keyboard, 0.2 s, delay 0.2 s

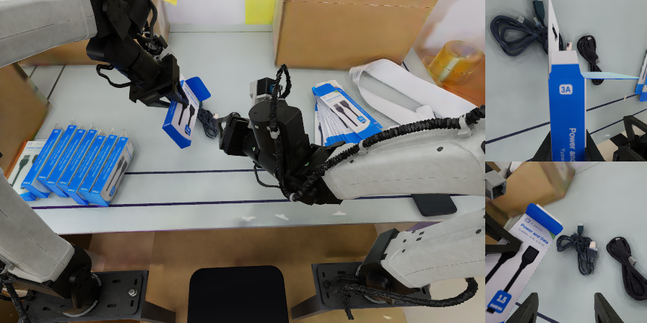R -17 426 373, -51 37 77, 81 52 28, 50. L -127 410 421, 44 88 16, 89 -45 5, 22. Camera 554, 2 83 55, 100 -2 0

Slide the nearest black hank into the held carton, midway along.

R> d12 f13 w10 i2 q3 l7 z8 L> a2 r2 s1 i3 e8 x3
